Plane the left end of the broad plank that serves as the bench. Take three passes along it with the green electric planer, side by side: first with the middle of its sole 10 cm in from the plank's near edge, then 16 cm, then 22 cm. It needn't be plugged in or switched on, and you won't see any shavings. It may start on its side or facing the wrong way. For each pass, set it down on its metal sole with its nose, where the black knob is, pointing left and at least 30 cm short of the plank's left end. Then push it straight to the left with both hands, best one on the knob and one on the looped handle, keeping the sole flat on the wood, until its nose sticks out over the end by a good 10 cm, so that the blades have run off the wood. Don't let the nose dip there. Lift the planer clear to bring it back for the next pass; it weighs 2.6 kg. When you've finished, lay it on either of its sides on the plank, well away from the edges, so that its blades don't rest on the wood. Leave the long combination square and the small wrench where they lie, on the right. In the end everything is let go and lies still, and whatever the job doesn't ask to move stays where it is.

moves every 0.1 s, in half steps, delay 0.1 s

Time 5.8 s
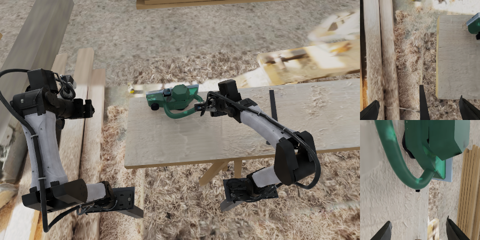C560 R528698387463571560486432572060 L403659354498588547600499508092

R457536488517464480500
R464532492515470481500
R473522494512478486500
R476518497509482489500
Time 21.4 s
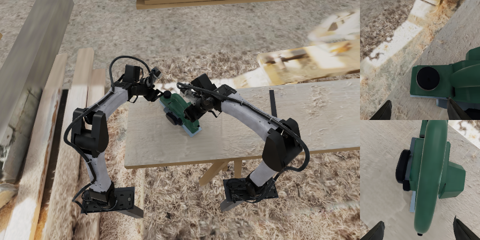C560 R509693373466587535571499570077 L471703411556568547565499424063

R514500491531524478500 L518508497501508497500
R513500488535526472500 L515506495499508498500
R516498491537530470500 L513506496499508498500
R522496497541534471500 L515506495499508498500
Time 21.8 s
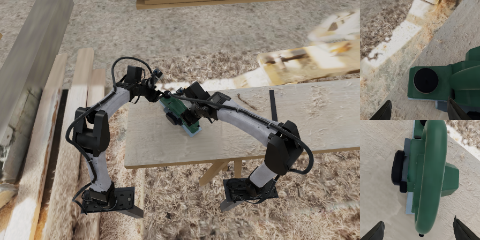C560 R506694371478585547574483565077 L471703411556568547565499424063

R523494499543534470500 L515506495499508498500
R525498501543536470500 L515506495499508498500
R524500503543536470500 L513506496499508498500
R524510503542536468500 L513506496499508498500
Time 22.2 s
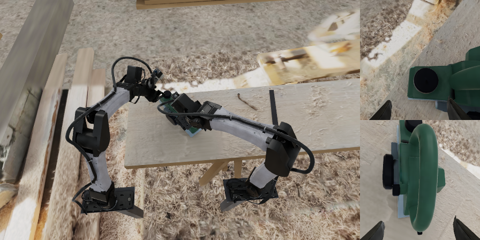C560 R505692369494576565578463550077 L471703411557568547564499424063

R523510501544534466500 L513506496499506498500
R523504501541530471500 L511504496499506498500
R520494502538528476500 L511504496
R519486507529520485500 L511504496
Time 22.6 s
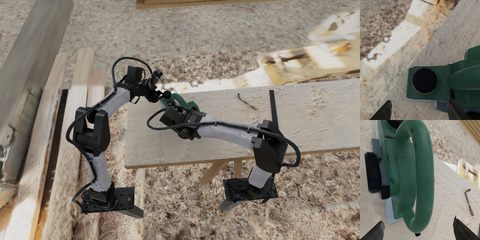C560 R506695368514565575575444534077 L471703411557568546564499423063

R513482509523514493500 L510504499
R507476508519508500500 L510504499
R506478505515506500500 L508502500
R503482503512504498500 L508498500
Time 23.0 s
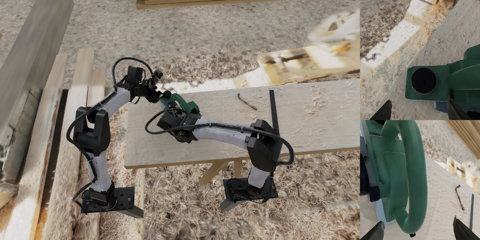C560 R508695369519560577575440528077 L472704411557568545563498423063

R501482502512504498500 L508496500
R501484502510502499500 L506496500
R501486502510502499500 L504498501
R503488501510502499500 L504498501
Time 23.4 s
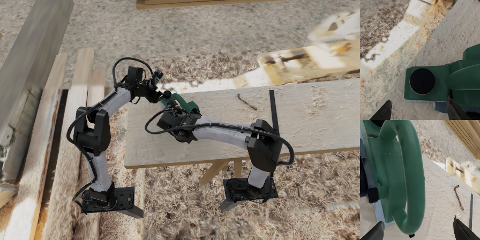C560 R508695369519560578575440527077 L472704410558568545563498422063

R503486501510502499500 L504498501
R503488501510502499500 L504498501
R503488501510502499500 L504498501
R503488501510502499500 L504498501
R503488501510502497500 L503496501
R503488501510502499500 L501496502
R502490499508502498500 L501496502
R502492499506502498500 L501496502
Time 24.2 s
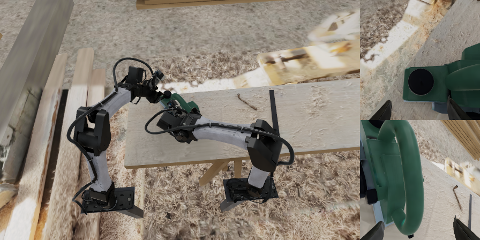C560 R508694369520558579575440526077 L473704410559568544562498422063

R502492499 L499496503
R502492499 L499496503
R502492499 L499496504
R502492499 L499496504
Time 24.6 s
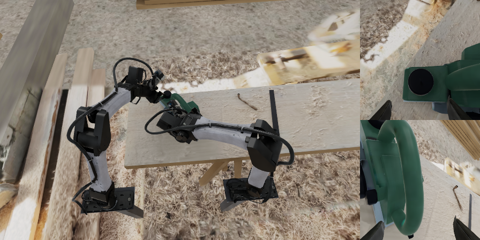C560 R508694369520558579575439525077 L473704410559568544562498422063

R500494500 L499496504
R500494500 L499494503
L499494503
L499494503
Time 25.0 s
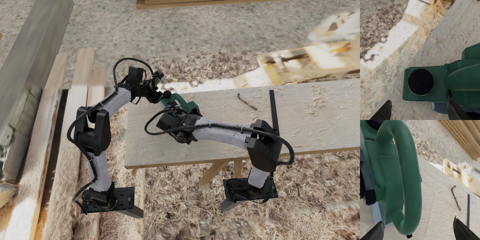C560 R508693369521557580575439524077 L473705410559568544562498422063

L499494503
L499494503
L499494503
L499494503
L499494503
R500518515 L510510514
R500530527500502500500 L517524522502502499500
R504542532 L523536526
R514542525496502493500 L518530517
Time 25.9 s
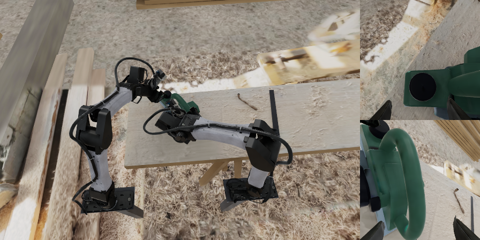C560 R505694372518555581578441522077 L475708413559568544561498421063

R521542521495502491500 L515522514
R524542518493500492500 L513512515
R526546517493500490500 L513512515
R528546515492500488500 L510514512
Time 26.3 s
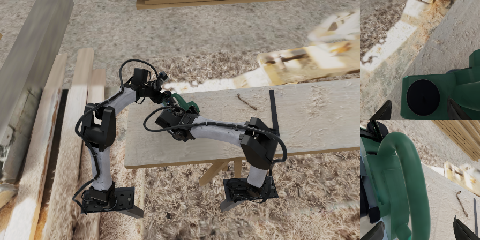C560 R505696375519554582578441521077 L477712414560568543560498420063

R524544511491500490500 L508514512
R521540508491498490500 L506508513
R521540508491498492500 L506510513
R521542508491500492500 L506510513
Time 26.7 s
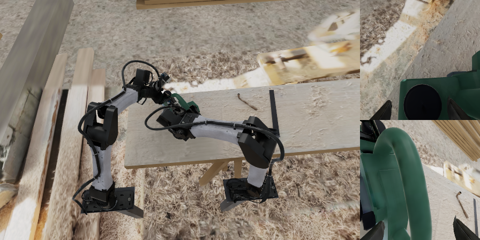C560 R506698377519554582578441521077 L479714415560568543559498420063

R523542507491500492500 L505510511
R523538506491500492500 L501508510
R521532502491500492500 L499502509
R519530500491500492500 L499500509
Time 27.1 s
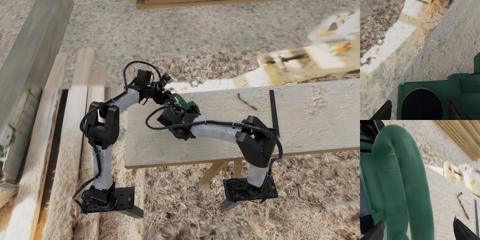C560 R506700378520554582577440521077 L480715415560568542559498419063

R519530500492500494500 L499498509
R519528500492500494500 L499500509
R519528500492500494500 L499500509
R519528500492500494500 L498500507
R519528500492500494500 L498500507
R519528500492500494500 L496500508
R519528500492500494500 L498500507
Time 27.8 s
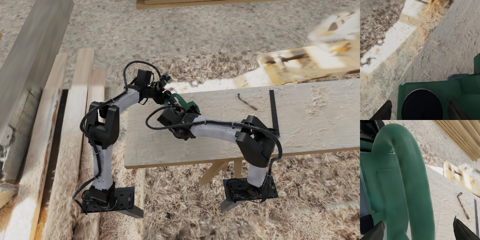C560 R507701378521555581577440521077 L480715415560567543559498419063

R515524500494498495500 L498500507
R508516498 L496500508
R504506499 L496500508
L498500507
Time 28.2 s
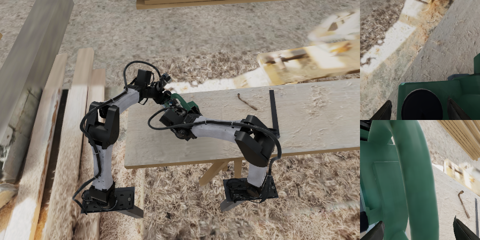C560 R508703378521556580576439523077 L480715415560567543559498419063

L498500507
L496500508
L496500508
L496500508
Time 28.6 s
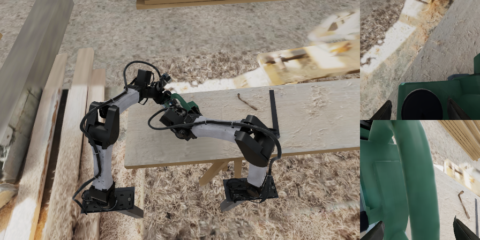C560 R508704378521556580575439523077 L480715415560567543559498419063

L496500508
L498500507
L498502507
L497502505
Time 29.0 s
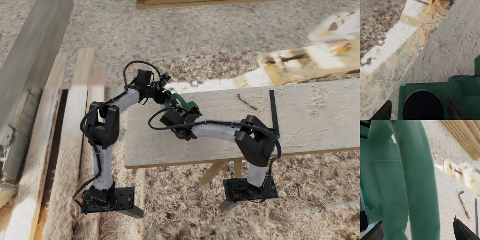C560 R508704378521556580575439524077 L480715416560567543560498420063

L497502505
L497502503
L497502503
R500498500500500500460 L497502503500498500460
R500498500500500500460 L497502503500498500460
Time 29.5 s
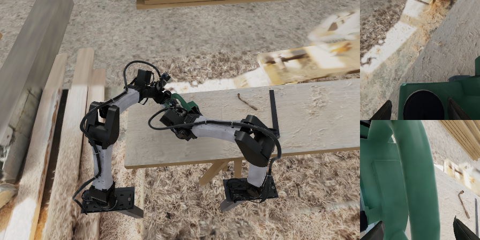C560 R508704378521556580575439524056 L480715415561567542559497419042

R500498500500500500460 L494502506501498502460
R492502494497498503461 L490502509501496504460
R492502494496498501462 L490502509503496503460
R492502494496496501462 L490502509
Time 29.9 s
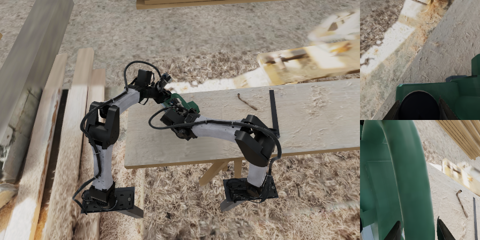C560 R509703379522555580576439521039 L480715415561567542559497419042

R492502494 L490502509
R497476503500498500490 L495474512
R501450510502500499490 L498446515506498500490
R503430516504500501490 L501424516508498500490
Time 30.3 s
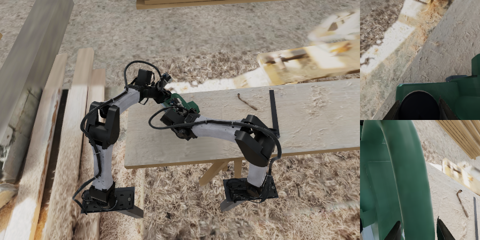C560 R510703379523555580576439521038 L481715415560569541559497419042

R503408522509502501490 L504402520511498495490
R501402523513500500490 L508396519514500491490
R499396525517500501490 L510388520517504488490
R501398523521500500490 L511386522521504485490
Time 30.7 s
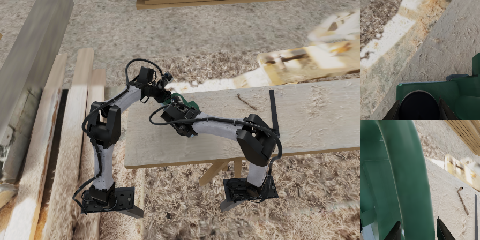C560 R511702379523560577577441523038 L480714415556573539560496420042

R501396523523500499490 L513384521522504485490
R501396523523500499490 L513382521522504485490
R501394523523500499490 L513380521522504485490
R501392523525500499490 L513380521524506484490
